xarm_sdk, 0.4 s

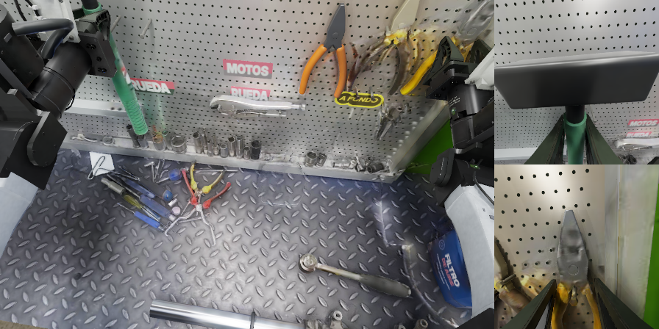R 606 -320 424, 96 3 26, 5 -100 -7, 54. L 516 260 481, 100 1 1, 1 -100 -6, 27. Camera 131 -21 724, 54 7 -84, 13 -99 0
right.set_servo_cartesian([606.3, -320.3, 424.4, -15.1, -74.3, -162.5])
right.set_gripper_position(497)
left.set_servo_cartesian([516.5, 260.3, 480.6, -77.5, -86.6, -101.9])
left.set_gripper_position(248)

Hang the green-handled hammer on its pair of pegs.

right.set_servo_cartesian([600.6, -319.2, 433.1, -13.5, -73.2, -164.3])
right.set_gripper_position(511)
left.set_servo_cartesian([517.7, 260.2, 477.7, -81.2, -86.9, -98.2])
left.set_gripper_position(0)
